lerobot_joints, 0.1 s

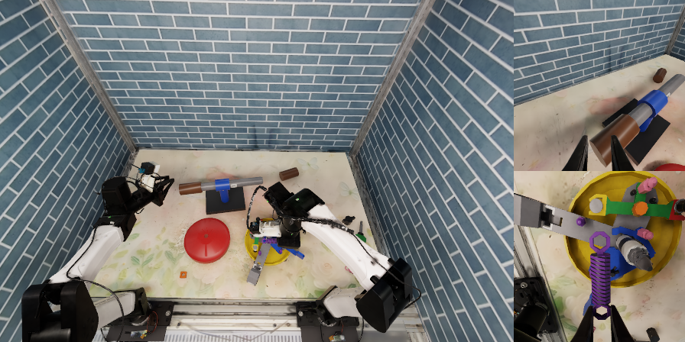R joints 37 79 74 -80 -1 -49, 186 -159 172, 4 6 -100, 100 -7 3, 15. L joints 6 69 41 10 35 10, 379 245 232, 83 -49 -27, -51 -86 1, 20. Camera -108 -59 899, 63 -1 -78, 0 -100 2
{"right_j1.pos": 37.2, "right_j2.pos": 79.3, "right_j3.pos": 73.8, "right_j4.pos": -80.4, "right_j5.pos": -1.5, "right_j6.pos": -49.1, "right_grip.pos": 16, "left_j1.pos": 5.7, "left_j2.pos": 69.1, "left_j3.pos": 40.9, "left_j4.pos": 9.9, "left_j5.pos": 34.7, "left_j6.pos": 9.6, "left_grip.pos": 22}

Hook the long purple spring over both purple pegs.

{"right_j1.pos": 38.5, "right_j2.pos": 80.5, "right_j3.pos": 69.8, "right_j4.pos": -76.4, "right_j5.pos": -3.7, "right_j6.pos": -51.8, "right_grip.pos": 0, "left_j1.pos": 5.7, "left_j2.pos": 69.1, "left_j3.pos": 40.9, "left_j4.pos": 9.9, "left_j5.pos": 34.7, "left_j6.pos": 9.6, "left_grip.pos": 23}
